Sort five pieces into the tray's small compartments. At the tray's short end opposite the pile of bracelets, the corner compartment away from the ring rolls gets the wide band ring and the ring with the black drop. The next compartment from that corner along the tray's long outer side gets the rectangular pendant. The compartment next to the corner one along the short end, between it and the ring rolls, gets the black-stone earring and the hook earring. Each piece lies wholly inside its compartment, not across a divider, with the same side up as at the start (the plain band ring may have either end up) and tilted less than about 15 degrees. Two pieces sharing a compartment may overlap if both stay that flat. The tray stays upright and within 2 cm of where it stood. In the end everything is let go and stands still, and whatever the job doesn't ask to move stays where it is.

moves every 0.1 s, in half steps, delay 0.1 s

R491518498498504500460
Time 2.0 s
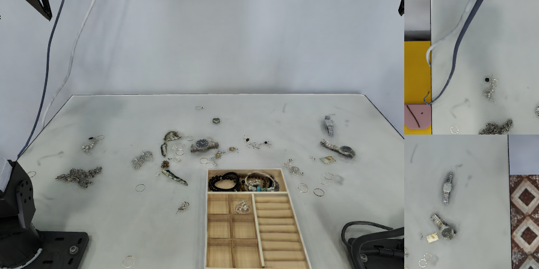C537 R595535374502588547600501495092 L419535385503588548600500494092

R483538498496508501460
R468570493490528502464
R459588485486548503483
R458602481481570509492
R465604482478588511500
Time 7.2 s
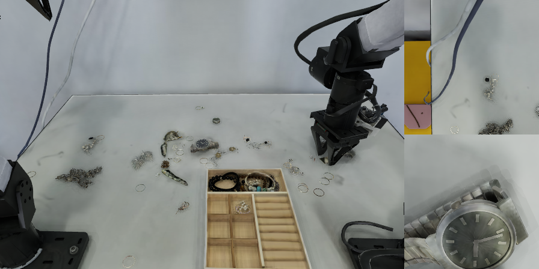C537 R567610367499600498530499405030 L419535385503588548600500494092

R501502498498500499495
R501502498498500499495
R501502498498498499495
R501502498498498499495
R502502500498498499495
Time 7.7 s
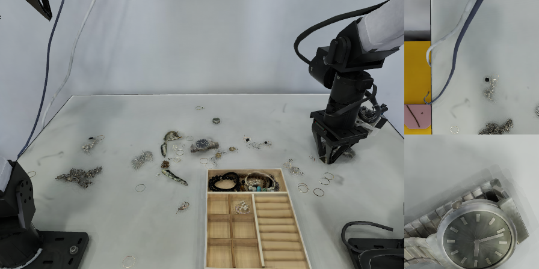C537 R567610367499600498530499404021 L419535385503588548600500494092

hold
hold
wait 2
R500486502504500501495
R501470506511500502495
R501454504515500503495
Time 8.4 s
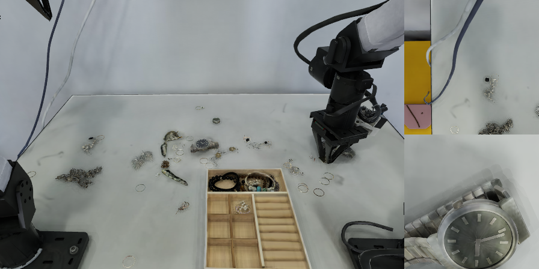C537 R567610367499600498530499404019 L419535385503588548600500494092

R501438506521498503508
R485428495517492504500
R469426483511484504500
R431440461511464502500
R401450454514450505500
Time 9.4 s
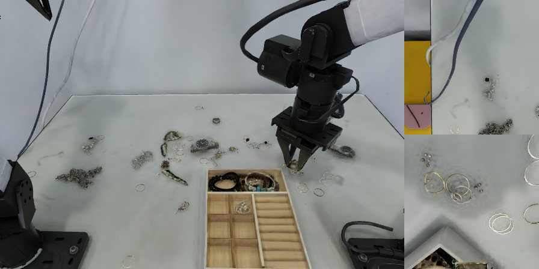C537 R540597347497600502575504434019 L419535385503588548600500494092

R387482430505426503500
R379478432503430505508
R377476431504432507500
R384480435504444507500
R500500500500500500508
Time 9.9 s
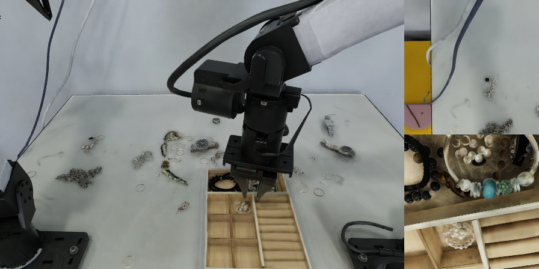C537 R518598329497600500598502479016 L419535385503588548600500494092

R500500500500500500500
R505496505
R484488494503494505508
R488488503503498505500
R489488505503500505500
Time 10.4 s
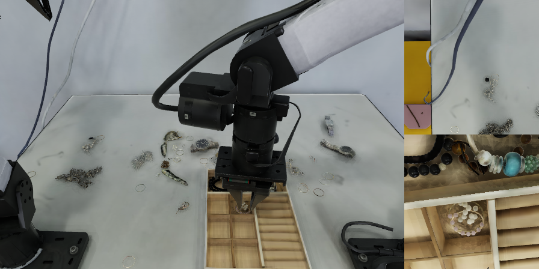C537 R517599326500600498599499484013 L419535385503588548600500494092

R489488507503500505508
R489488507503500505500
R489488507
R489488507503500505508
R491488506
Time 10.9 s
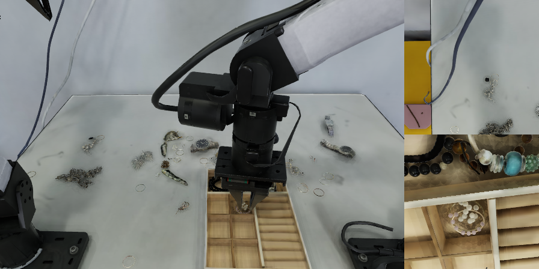C537 R517599326500600498599500484011 L419535385503588548600500494092

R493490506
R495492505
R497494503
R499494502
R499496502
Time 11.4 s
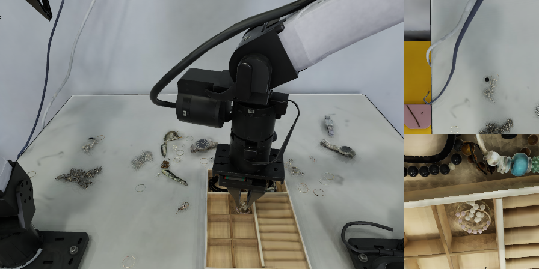C537 R516598326499600499599501484010 L419535385503588548600500494092

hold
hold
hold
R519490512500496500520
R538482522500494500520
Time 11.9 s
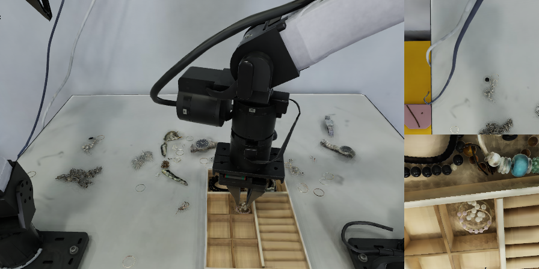C537 R516598327498600500599502484015 L419535385503588548600500494092

R572484543500484500510
R601498554499476496500
R602514540498474490500
R585522519495474487500
R554524502493480489500
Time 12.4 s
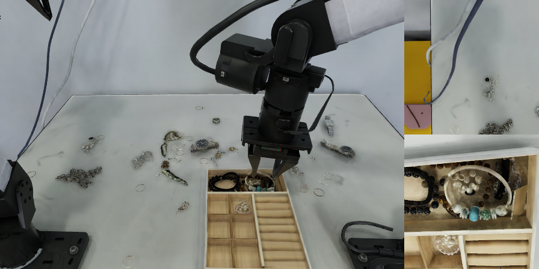C537 R527592338493600504599508489030 L419535385503588548600500494092

R539524493493486489500
R530522487491490490500
R527520485491494490500
R525520486492498492500
R523520486492500492500
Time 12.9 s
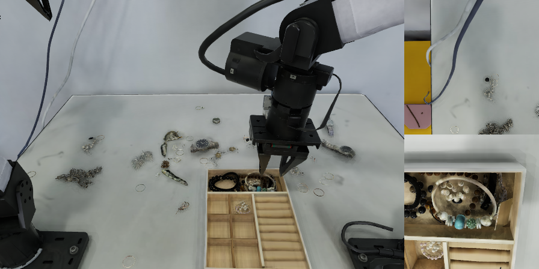C537 R530593339494600503600506497030 L419535385503588548600500494092

R520516487494500493500
R510510491495500495500
R505506495
R501504496
R499504496
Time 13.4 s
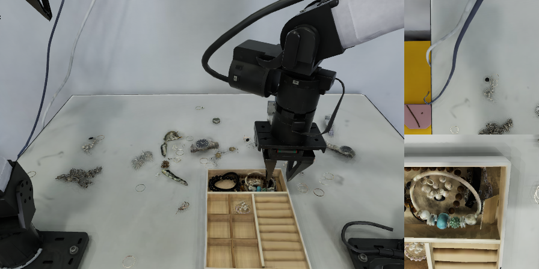C537 R532595338497600501600503497030 L419535385503588548600500494092

R499504496
R499504496
R500504498
hold
hold
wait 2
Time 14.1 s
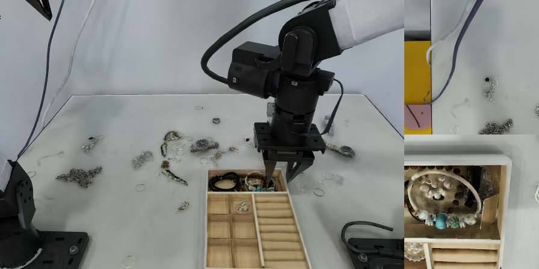C537 R532595337498600500600502497030 L419535385503588548600500494092

R503500503498486500508
R505502505496470499508
R507502511491436496500
R506502515486406495500
R497498521486380495500
R487490530487364499500
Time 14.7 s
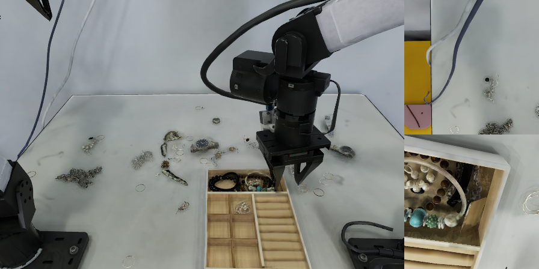C537 R537598337506599492597496525037 L419535385503588548600500494092

R485492530489356496500
R489494531490354494500
R492496535496366493500
R492496535500378492500
R491494533505404495500
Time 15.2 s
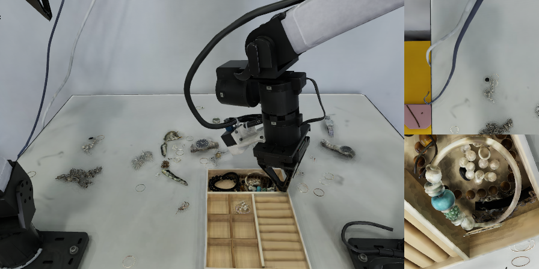C537 R538599340520597489548500588037 L419535385503588548600500494092

R490494529505428497500
R488490526508454500500
R485492522508472500500
R484492518507484503500
R483492516507490503500
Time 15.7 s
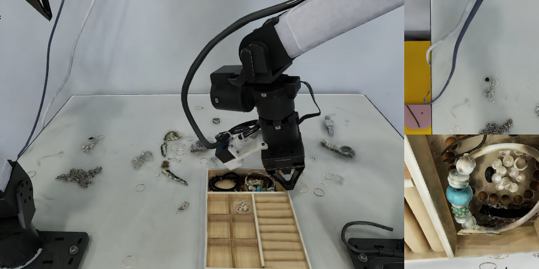C537 R539600341526596496515500599037 L419535385503588548600500494092

R483490516507492504500
R481490517507494504500
R483492514507494504500
R488494509505496503500
R495496503
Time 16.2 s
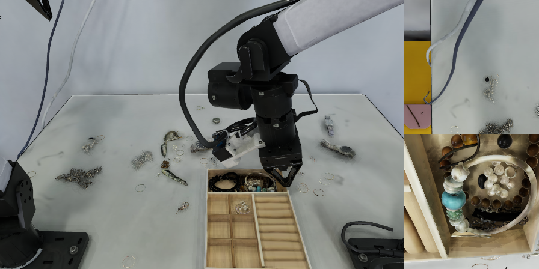C537 R537599343525597499511498599037 L419535385503588548600500494092

R497498503
hold
hold
hold
R500496482496498501535
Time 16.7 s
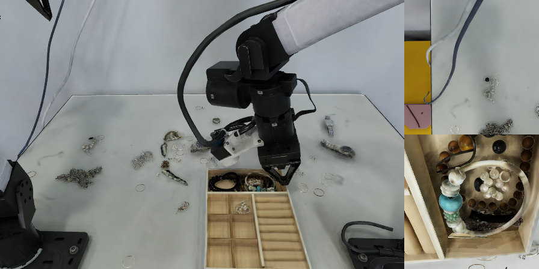C537 R537599344525597500511497599037 L419535385503588548600500494092

R499492463491496504535
R498490441483492508516
R502486423476492510500
R505500427476494510500
R509516436477496506500
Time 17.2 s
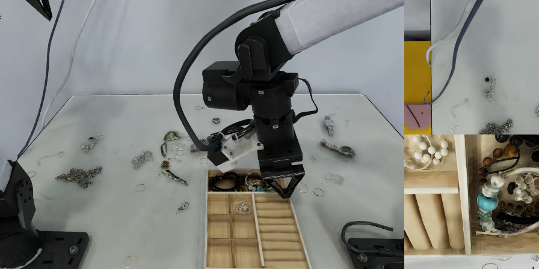C537 R535597338522598497505502600071 L419535385503588548600500494092

R512518456482498502500
R511512469488500503500
R511508477490502502500
R513508478492502500500
R512506481492502500500
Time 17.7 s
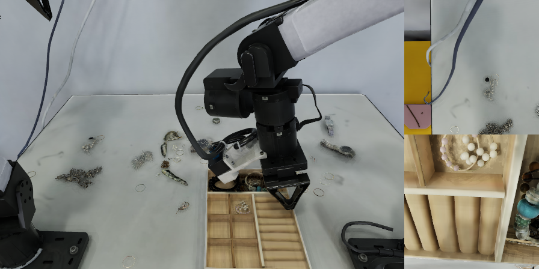C537 R535598333521597492503507600071 L419535385503588548600500494092

R512506481494502499500
R508504484
R506500490
R501498496
hold
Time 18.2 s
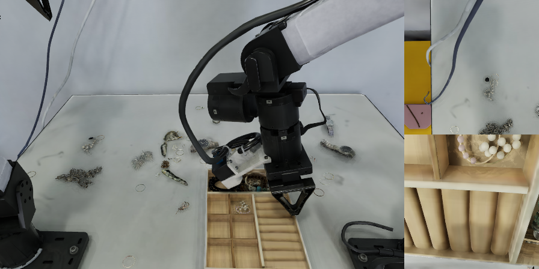C537 R536599331521597489503510599071 L419535385503588548600500494092

hold
hold
R502506500
R500512500497500497500
R500516498497500495500
R500520498496500493500
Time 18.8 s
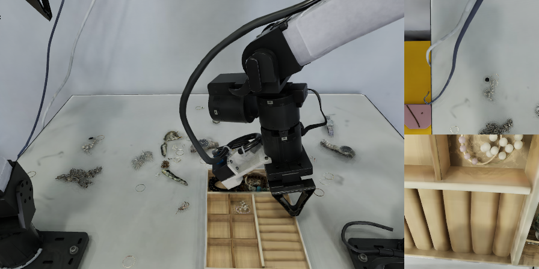C537 R536599330521597489504510599071 L419535385503588548600500494092

R500520498496500493500
R500518498496500493500
R499514496499500494500
R499512494
R501508496
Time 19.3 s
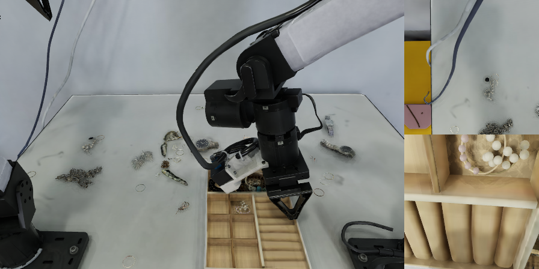C537 R536601330523597488504511599071 L419535385503588548600500494092

R503508497
R502508500
R502508500
R502508500
R502506500
R502504500
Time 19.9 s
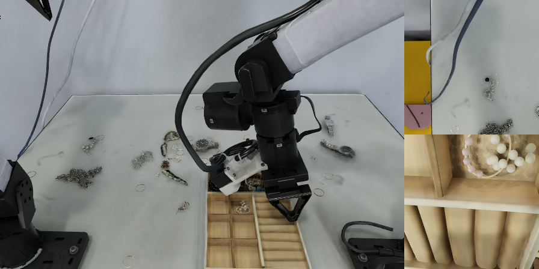C537 R536602330524596488504511599071 L419535385503588548600500494092

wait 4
R500506500
R500508500497500497500
R500510500
R500512500
R500512500
R500514500
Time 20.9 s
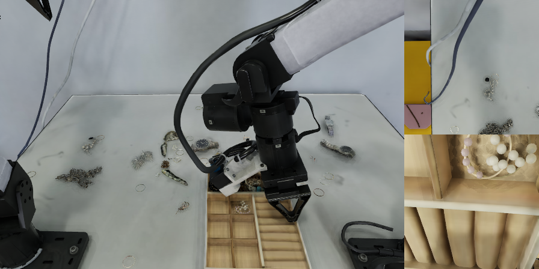C537 R536602330524596488504511599071 L419535385503588548600500494092

R500514500
R500514500
R500514500
R500514500
R500514500
R500514500
R500514500
R500514500
R500514500
R500514500
R500514500
R500514500
R500514500
R500500502500498500500
R501488504501498506500
R502488508501500506500
R502490510501502506500
R502494508501502504500
R504500507498502500500
R503504505
R500506502498498499500
R500506502
R502506501
R503506503
R503506503
R501506504
R503506503
R500506502
R500506502
R503506503
R503506503
R501506504
R500506502
R500506502
R501494504501500504500
R499482506504500509500
R502482508504502507500
R504482509501504506500
R501490506501502504500
R499496502501500504500
R499496502
R500494502
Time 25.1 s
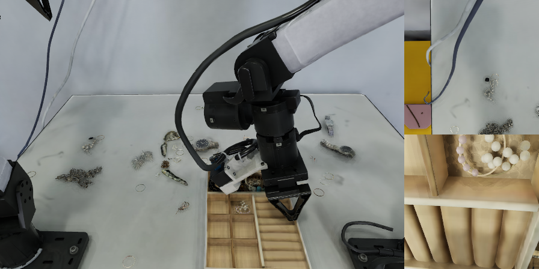C537 R536602330524596488505511599071 L419535385503588548600500494092

R500494502
R500494502
R500494502
R500494502
R500494502
R500494502
R498494500
R499496502
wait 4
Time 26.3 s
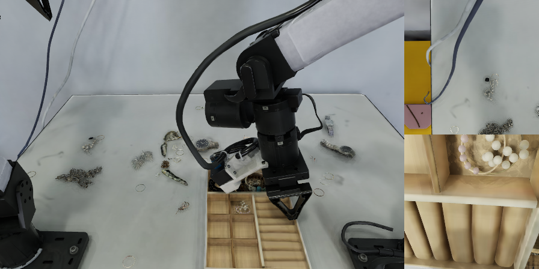C537 R536601330523597488504511599071 L419535385503588548600500494092

hold
R500504500500500498500
R500508500
R500510500497500497500
R500512500497500495500
R502512500497500495500
R500512498497500495500
R500510500
R500510500
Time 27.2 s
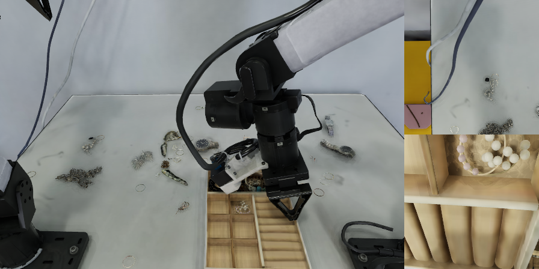C537 R536602330523596488505512599071 L419535385503588548600500494092

R500510500
R500510500
R500506500
hold
hold
hold
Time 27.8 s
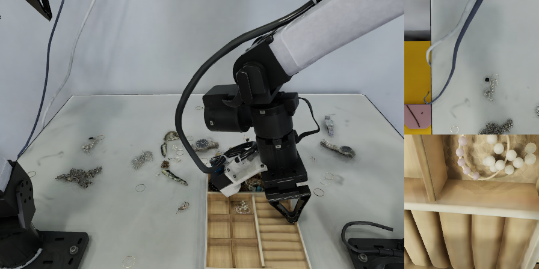C537 R536603330525596487505513599071 L419535385503588548600500494092

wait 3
R497502503
R496504501
R498504500
R498502500
hold
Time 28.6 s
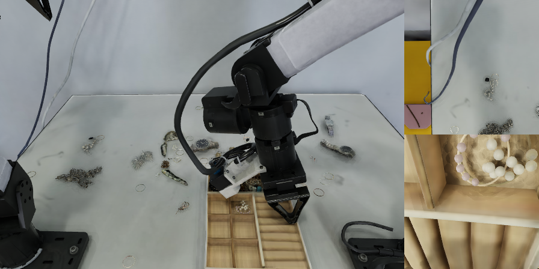C537 R536604330525596486505513599071 L419535385503588548600500494092

hold
hold
hold
R500500500501500498508
R500500500501500498508
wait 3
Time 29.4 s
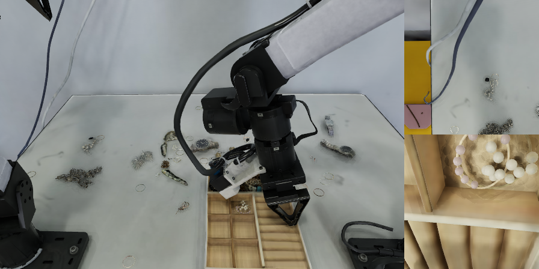C537 R536604330525596486505513599079 L419535385503588548600500494092

hold
hold
hold
hold
hold
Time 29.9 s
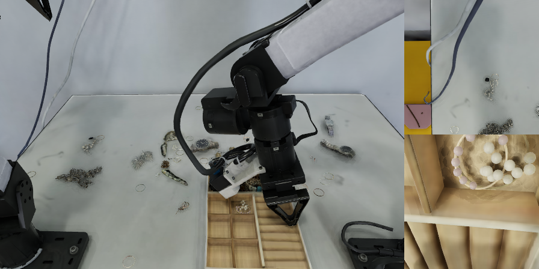C537 R536604330525596486506513599079 L419535385503588548600500494092

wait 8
R500500500500498500495
R500500500498500500495
hold
hold
hold
hold
R500486500501500504500
R502472500504498507500
R502462500507498513500
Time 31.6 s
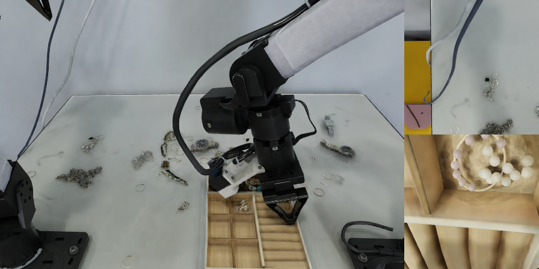C537 R536604330526596486505513599074 L419535385503588548600500494092

R499456502508500517500
R500466518509502512467
R502480536510504506467
R504494561517508504484
R506502577523510501500
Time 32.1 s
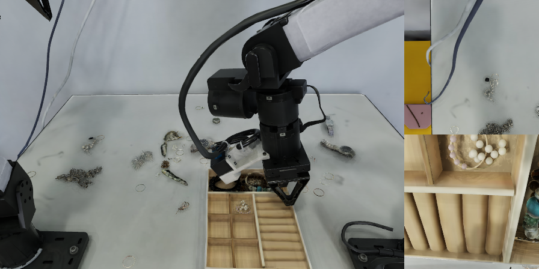C537 R536598333519598491506508599042 L419535385503588548600500494092

R506506570520508499500
R506508558516506496500
R506506535512502497500
R503502522508500498500
R505500511
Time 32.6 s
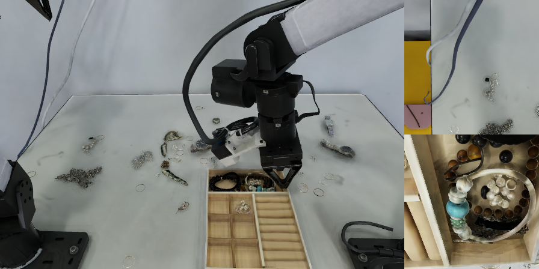C537 R536600343519598499511499599041 L419535385503588548600500494092

R504500509
R502500508
R502500508
R501500506
R501500504
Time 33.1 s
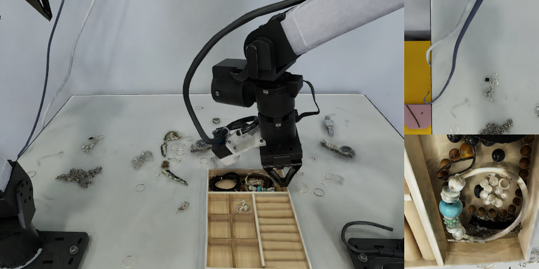C537 R536600344520598500510498599041 L419535385503588548600500494092

hold
hold
hold
R499496480494498501537
R499490459490494502537
R496488433482490502518
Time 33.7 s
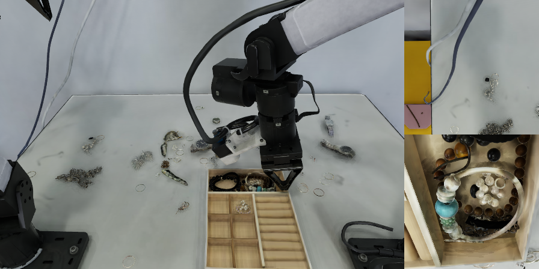C537 R536600344520598501510497599069 L419535385503588548600500494092

R495484409476486504500
R496498415477488506500
R499512428479494505500
R508516447482498502500
R509512461488500501500
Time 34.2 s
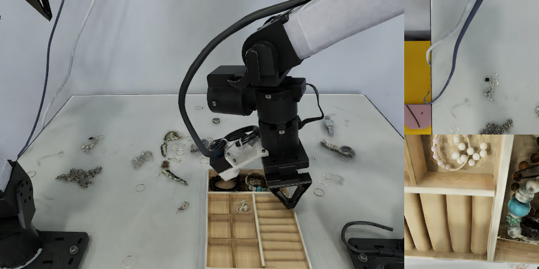C537 R535598334519598493502506600078 L419535385503588548600500494092

R508508471490502500500
R508506473492502500500
R509504475492502500500
R509504475494502499500
R506502480
